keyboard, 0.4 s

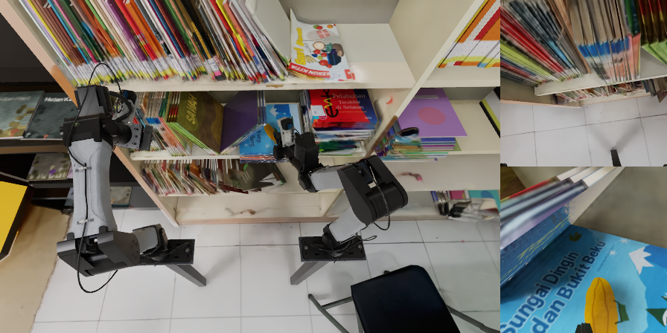R 91 767 573, -46 24 86, 88 0 47, 0. L -336 628 466, -2 83 56, 99 11 -13, 92. Camera 896, 0 87 50, 100 0 0

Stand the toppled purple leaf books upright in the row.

R> a34 f5 w35 i3 q9 j2 L> d10 f26 w1 i8 e13 j7
